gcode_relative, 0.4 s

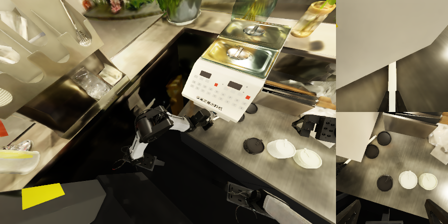R 277 -353 319, 47 -1 -88, 0 -100 1, 94. L 369 -76 14, 53 -58 -62, -73 -68 1, 10. Camera 34 15 729, 40 27 -88, 30 -94 -15

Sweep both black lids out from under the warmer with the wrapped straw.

T1 G91 G1 X0.0 Y0.0 Z0.0 A0.0 B0.0 C0.0 S94.6
T2 G91 G1 X8.9 Y21.5 Z0.1 A0.1 B0.1 C-5.9 S0.0
